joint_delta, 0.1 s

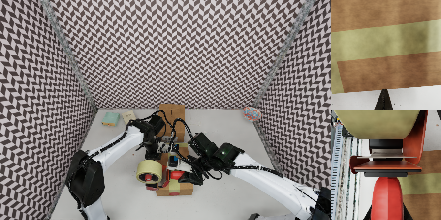R joints 46 79 68 -53 -27 -35, 169 -19 194, -6 60 -80, 100 -2 -9, 27. L joints -33 102 87 -65 12 60, 288 77 136, 0 -27 -96, -100 7 -2, 0. Camera -91 28 856, 70 3 -72, 2 -100 -1

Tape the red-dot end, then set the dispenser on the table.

R496487511554437491473 L499500505487500503501
